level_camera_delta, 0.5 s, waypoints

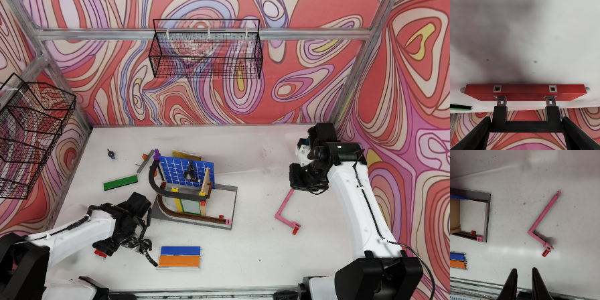R 211 652 403, -18 94 28, 98 19 0, 13. L -381 824 319, -56 80 22, -36 1 -93, 75. Camera 872, 0 77 64, 100 0 0

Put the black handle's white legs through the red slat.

R500500500500500500501 L503499500499499496459
